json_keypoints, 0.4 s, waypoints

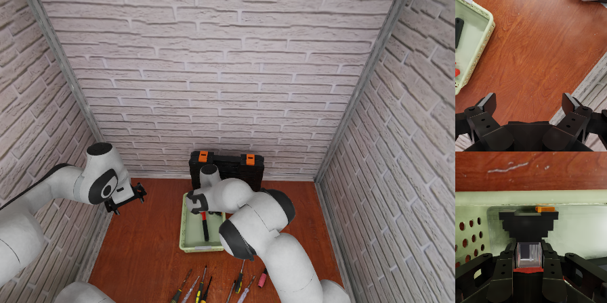R 531 26 31, 0 0 -100, -100 -6 0, 26. L 370 326 314, 0 0 -100, -57 82 0, 85. Camera -121 -52 1157, 69 0 -73, 2 -100 1
{"right": {"points": [531.2, 25.9, 151.4, 553.9, 27.4, 31.4, 508.1, 24.5, 31.5]}, "left": {"points": [370.2, 325.2, 433.6, 340.1, 368.7, 313.8, 400.0, 282.5, 313.4]}}

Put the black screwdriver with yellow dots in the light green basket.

{"right": {"points": [514.8, 30.5, 198.4, 545.0, 33.6, 78.4, 484.5, 27.0, 78.5]}, "left": {"points": [370.4, 325.1, 433.6, 340.1, 368.6, 313.9, 400.0, 282.4, 313.4]}}
